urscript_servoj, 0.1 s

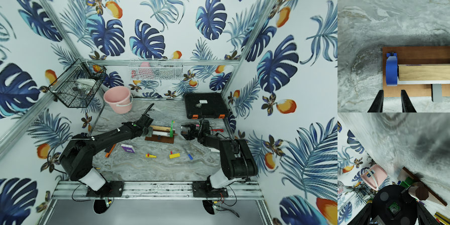R joints 3 94 37 17 -42 99, 364 -170 78, 51 71 -48, -73 7 -67, 64. L joints -31 99 66 -30 -14 -26, 348 92 89, 49 -6 -87, -12 -99 0, 25. Camera -56 -61 808, 63 0 -78, 0 -100 0
servoj([0.0578, 1.6473, 0.6387, 0.3026, -0.7330, 1.7232]) # right
rq_move(81) # right
servoj([-0.5438, 1.7211, 1.1518, -0.5247, -0.2496, -0.4523]) # left
rq_move(186) # left

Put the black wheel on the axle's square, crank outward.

servoj([0.1073, 1.5921, 0.5910, 0.4261, -0.6787, 1.7782]) # right
rq_move(192) # right
rq_move(187) # left
